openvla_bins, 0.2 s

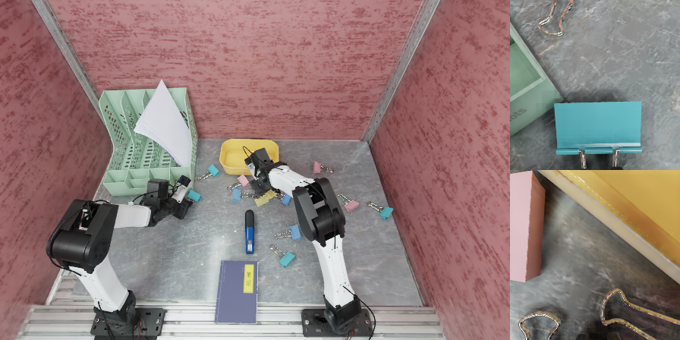R 27 65 1051, -12 23 97, 81 -54 22, 13. L -257 124 1006, 37 -3 93, 85 41 -32, 15. Camera 886, 0 -61 -79

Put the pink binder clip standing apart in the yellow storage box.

131 122 114 128 131 132 34 130 118 116 128 128 128 0
